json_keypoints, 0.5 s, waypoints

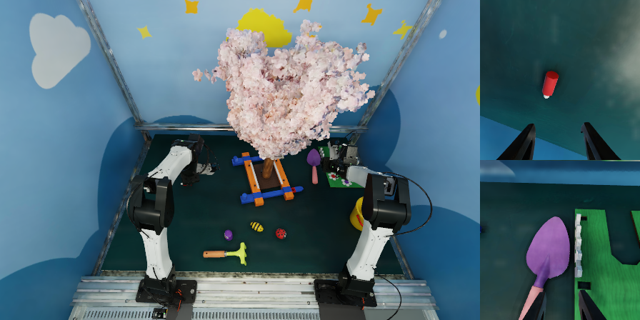R 534 -354 65, 74 7 -67, 6 -100 -3, 32. L 409 283 90, 16 23 -96, -92 -31 -23, 44. Camera -126 62 870, 64 0 -77, 1 -100 1
{"right": {"points": [445.6, -362.4, 145.0, 532.8, -328.2, 65.6, 536.0, -380.0, 63.8]}, "left": {"points": [389.9, 255.7, 205.1, 379.6, 273.0, 82.7, 438.3, 292.7, 97.0]}}

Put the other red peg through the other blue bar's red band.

{"right": {"points": [455.4, -373.9, 144.0, 548.3, -346.2, 68.5, 549.0, -399.2, 68.4]}, "left": {"points": [421.6, 252.2, 191.1, 394.1, 285.8, 74.8, 457.6, 291.8, 79.1]}}
